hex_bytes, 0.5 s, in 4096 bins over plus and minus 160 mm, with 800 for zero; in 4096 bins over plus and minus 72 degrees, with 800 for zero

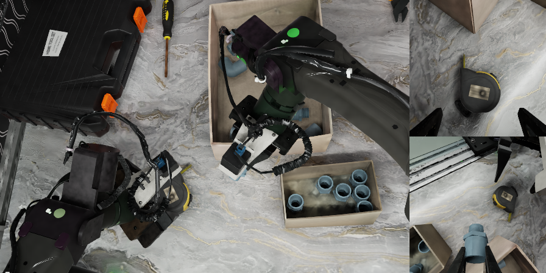R -43 717 239, -46 79 -40, -79 -15 60, 22. L -208 791 197, 37 87 32, 60 4 -80, 94. Camera 868, -14 92 36, 99 15 0

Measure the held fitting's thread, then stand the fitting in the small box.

80A803800808803806E098028027FB800801808000
